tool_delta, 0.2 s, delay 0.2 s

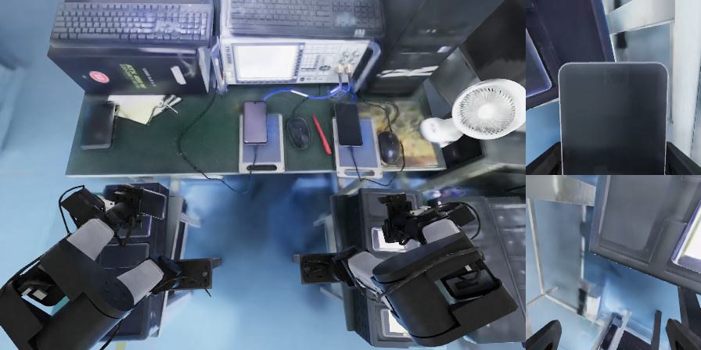R 391 724 110, -1 92 40, 17 40 -90, 91. L -373 733 146, -4 85 53, 17 -51 84, 80. Camera 997, 2 95 30, 100 -2 0

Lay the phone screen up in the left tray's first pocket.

R533557526475512511501 L551477540518519492487
